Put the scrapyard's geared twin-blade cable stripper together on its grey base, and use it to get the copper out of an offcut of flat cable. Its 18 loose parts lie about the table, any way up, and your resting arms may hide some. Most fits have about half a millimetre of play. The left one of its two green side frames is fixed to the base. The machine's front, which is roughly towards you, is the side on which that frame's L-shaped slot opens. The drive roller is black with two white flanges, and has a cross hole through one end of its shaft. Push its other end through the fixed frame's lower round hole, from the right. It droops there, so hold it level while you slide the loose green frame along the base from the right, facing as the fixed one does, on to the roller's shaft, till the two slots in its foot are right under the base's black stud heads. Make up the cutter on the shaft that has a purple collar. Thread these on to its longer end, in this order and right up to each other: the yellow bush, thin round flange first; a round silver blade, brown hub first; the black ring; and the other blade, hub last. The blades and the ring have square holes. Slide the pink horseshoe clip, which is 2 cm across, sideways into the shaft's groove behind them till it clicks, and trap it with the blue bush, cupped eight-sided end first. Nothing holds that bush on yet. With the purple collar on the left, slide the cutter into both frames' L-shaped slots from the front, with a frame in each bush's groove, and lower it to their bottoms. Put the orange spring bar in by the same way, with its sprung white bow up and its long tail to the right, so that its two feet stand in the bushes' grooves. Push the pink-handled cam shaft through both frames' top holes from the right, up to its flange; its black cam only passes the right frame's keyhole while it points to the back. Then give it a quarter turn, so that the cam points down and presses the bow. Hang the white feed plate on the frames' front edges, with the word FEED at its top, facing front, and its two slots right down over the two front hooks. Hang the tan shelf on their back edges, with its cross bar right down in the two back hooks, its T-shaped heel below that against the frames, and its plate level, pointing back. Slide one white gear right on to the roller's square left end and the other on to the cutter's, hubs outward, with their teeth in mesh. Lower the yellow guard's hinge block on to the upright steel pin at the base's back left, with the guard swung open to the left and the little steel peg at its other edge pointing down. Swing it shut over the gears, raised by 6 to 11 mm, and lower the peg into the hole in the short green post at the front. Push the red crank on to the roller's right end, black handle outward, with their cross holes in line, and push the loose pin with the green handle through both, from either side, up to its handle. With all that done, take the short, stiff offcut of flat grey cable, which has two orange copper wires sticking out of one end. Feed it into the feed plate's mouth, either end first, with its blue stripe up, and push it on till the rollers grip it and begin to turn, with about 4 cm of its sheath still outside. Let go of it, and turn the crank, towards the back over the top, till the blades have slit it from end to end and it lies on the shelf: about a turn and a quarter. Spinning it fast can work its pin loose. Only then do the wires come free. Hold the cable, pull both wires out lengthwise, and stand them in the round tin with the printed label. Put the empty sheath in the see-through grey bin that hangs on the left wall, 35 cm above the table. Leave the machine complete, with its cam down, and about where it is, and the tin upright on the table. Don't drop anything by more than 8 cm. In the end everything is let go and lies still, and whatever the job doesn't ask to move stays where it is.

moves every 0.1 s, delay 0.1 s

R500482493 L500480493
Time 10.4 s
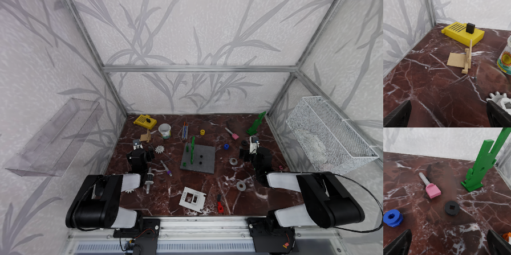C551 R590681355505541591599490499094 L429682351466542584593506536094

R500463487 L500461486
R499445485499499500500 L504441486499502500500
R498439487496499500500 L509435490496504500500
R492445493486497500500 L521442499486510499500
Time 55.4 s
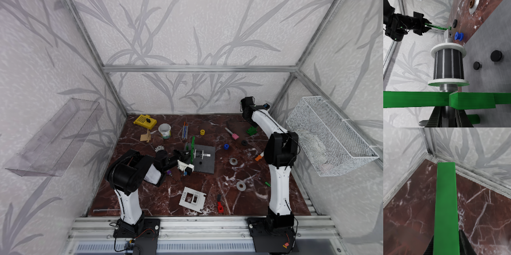C551 R612672397562569538550502414024 L504681344581518556497596473016

R499516501
R499515501
R499512501
R500510500
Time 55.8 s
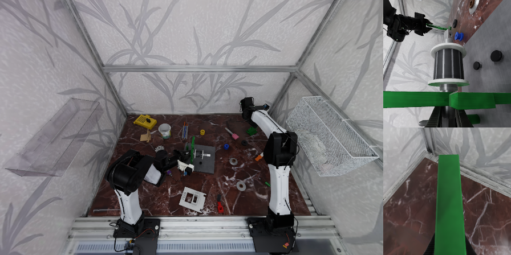C551 R612673397562569537550502414024 L504681344581518556497596473016

R500508500
R500507499
R500507500
R500507500
R500507499
R500507500
R500507500
R499507500
R499507500
R500507500
R500507500
R500507500
R500507500
R500507500
R499507500
R499506500
R500504500499499501477
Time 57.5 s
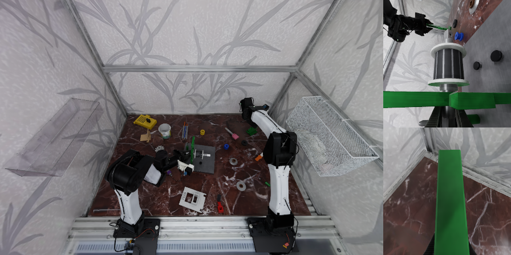C551 R612675397562570536550501413024 L504681344581518556497596473016

R500501500500499501477
R500500500500499501491
R499501500500500501491
R499501500500500501491
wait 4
R500492500
R500483500
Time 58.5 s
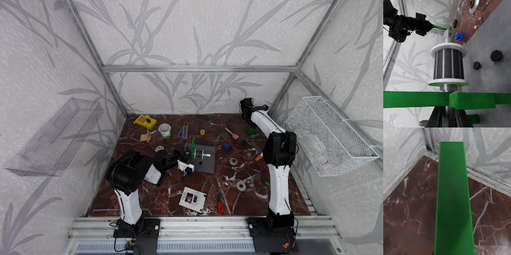C551 R612675397561571536550500414010 L504681344581518556497596473016

R500475500
R501467500
R502470501503500498491
R503477501503501498491
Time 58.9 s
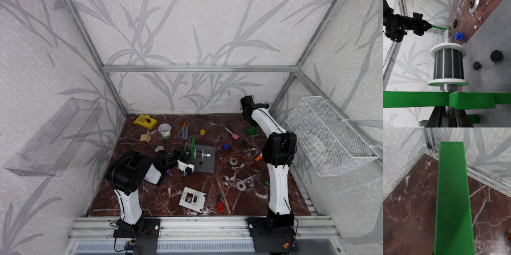C551 R611670397559572535551500414010 L504681344581518556497596473016

R504485500502501498491
R503485501503501498491
R503485504504501498491
R503485504505501498491
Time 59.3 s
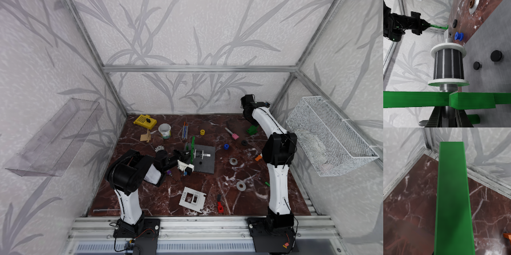C551 R611670396559573534551498414010 L504681344581518556497596473016

R503485505505501498491
R503485505505501498491
R503485505505501498491
R504485505505501498491
R504485505505501497491
R504485505505501497491
R504485505506501497491
R486482497504498497491
R468479488502495496491
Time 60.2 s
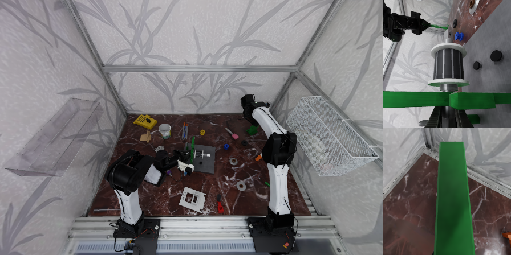C551 R611670396559574533551497414010 L504681344581518556497596473016

R455474479500493495491
R443462473501491494491
R443456467502490495491
R451455463502491494491
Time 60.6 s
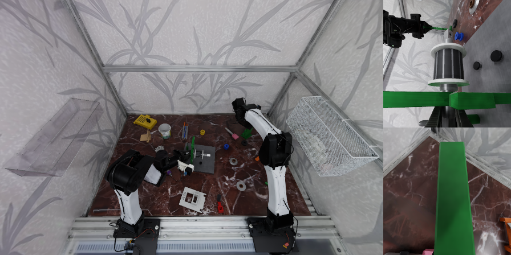C551 R591671387556575534562489423010 L504681344581518556497596473016

R461456460503492492491
R466456459503493491491
R469458455503492490491
R469459454503491490491
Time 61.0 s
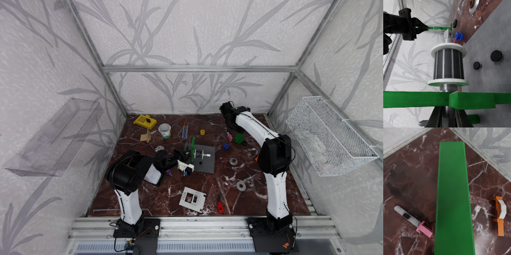C551 R576666374555575537570482431010 L504681344581518556497596473016

R472460451504490489491
R475460450504490489491
R475465451506488491491
R473469453508487493491
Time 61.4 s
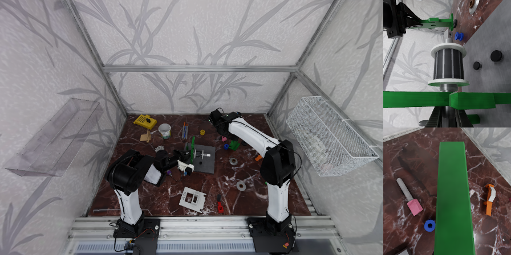C551 R563662358553573543579476443010 L504681344581518556497596473016

R468476460511484498491
R461481468514482503491
R457486473516481508491
R454489475517480511491
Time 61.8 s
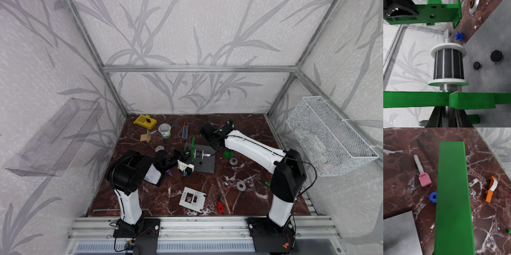C551 R552663346543573554588479457010 L504681344581518556497596473016

R453491473517478514491
R451491471516477516491
R461494480514482515491
R470496491512488513491
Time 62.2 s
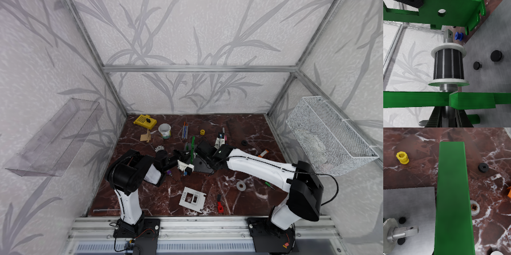C551 R540667333522571566597490478010 L504681344581518556497596473016

R482500502510494510491
R490502506509498507491
R493501504506499505491
R495500502505499504491
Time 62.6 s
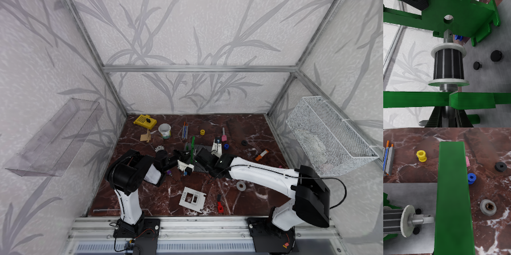C551 R536669334514568572598499482010 L504681344581518556497596473016

R498500501503499502491
hold
hold
hold
